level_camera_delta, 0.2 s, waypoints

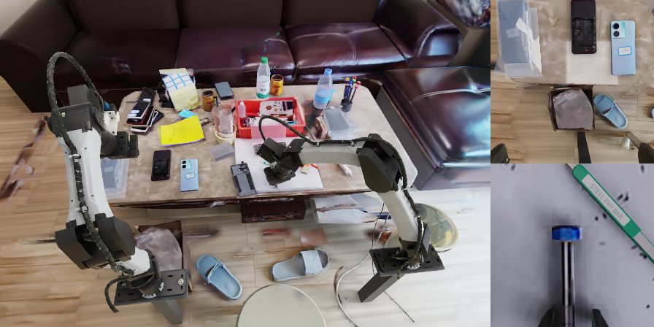R 114 870 655, -12 94 33, 93 -1 38, 28. L -351 588 532, -6 89 45, 99 1 11, 93. Camera 901, 0 76 65, 100 0 0

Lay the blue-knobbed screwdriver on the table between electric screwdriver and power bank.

R499507501501499500496
